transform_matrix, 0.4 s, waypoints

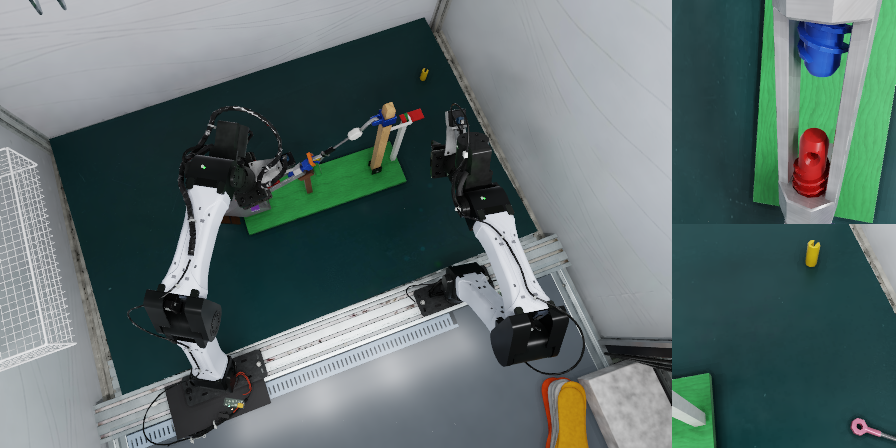R 318 -364 192, 78 -17 -60, -20 -98 2, 42. L 381 67 172, 19 -25 -95, -98 -7 -18, 63. Camera 9 12 1093, 23 -8 -97, -34 -94 0
right matrix: 0.596 -0.201 0.777 0.318 -0.102 -0.979 -0.175 -0.364 0.796 0.025 -0.604 0.192; gripper: 0.042
left matrix: 0.019 -0.982 0.189 0.381 -0.965 -0.068 -0.255 0.067 0.263 -0.178 -0.948 0.172; gripper: 0.063

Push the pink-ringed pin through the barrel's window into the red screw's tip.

right matrix: 0.776 0.097 0.623 0.326 0.196 -0.976 -0.091 -0.400 0.599 0.193 -0.777 0.168; gripper: 0.041
left matrix: 0.014 -0.990 0.142 0.373 -0.962 -0.052 -0.267 0.067 0.272 -0.133 -0.953 0.171; gripper: 0.064
